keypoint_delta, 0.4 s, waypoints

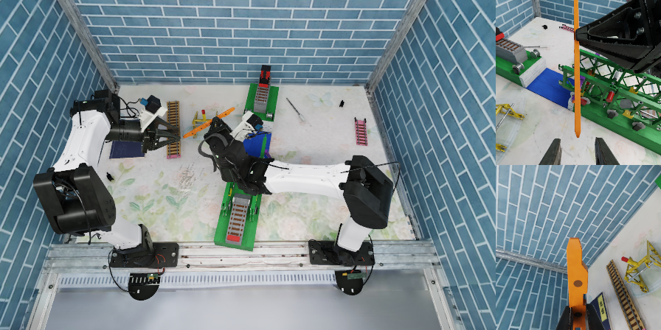R -72 608 484, -26 13 96, 43 90 -1, 13. L -195 635 458, 90 39 21, 27 -11 -96, 30. Camera 890, 2 87 49, 100 -2 0

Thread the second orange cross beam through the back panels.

R500499500505513500495490500 L515503507499503497496502506
